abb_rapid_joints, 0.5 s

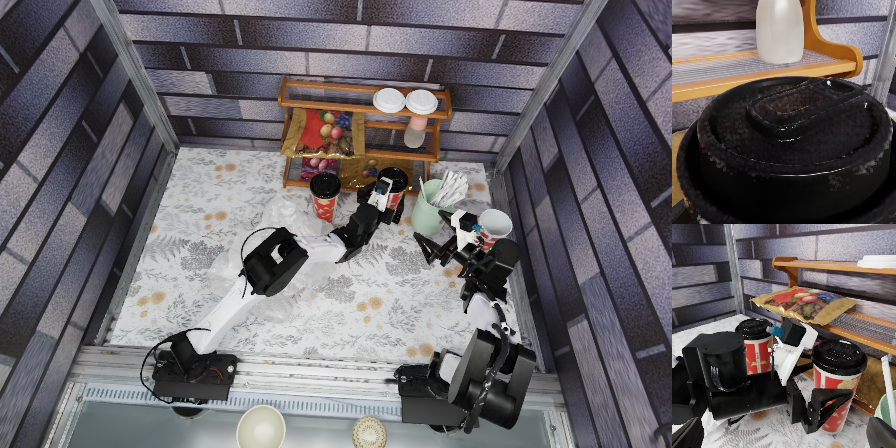R joints -20 68 25 39 -67 -3, 319 -258 245, 69 72 -3, 72 -69 -1, 94. L joints -49 149 105 41 -23 -1, 506 -172 126, 90 -43 -4, -43 -90 -1, 94. Camera -161 -34 1002, 53 1 -85, 6 -100 2
T_ROB_R: MoveAbsJ [-19.7,67.5,25.4,38.9,-66.6,-2.6], vmax, fine, tool0;
T_ROB_R: g_MoveTo 93.7;
T_ROB_L: MoveAbsJ [-48.6,148.7,104.6,41.4,-23.1,-1.1], vmax, fine, tool0;
T_ROB_L: g_MoveTo 94.5;

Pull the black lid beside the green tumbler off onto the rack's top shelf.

T_ROB_R: MoveAbsJ [-16.0,69.5,29.5,38.5,-67.4,-1.0], vmax, fine, tool0;
T_ROB_R: g_MoveTo 94.8;
T_ROB_L: MoveAbsJ [-48.6,148.7,104.8,41.4,-23.0,-1.1], vmax, fine, tool0;
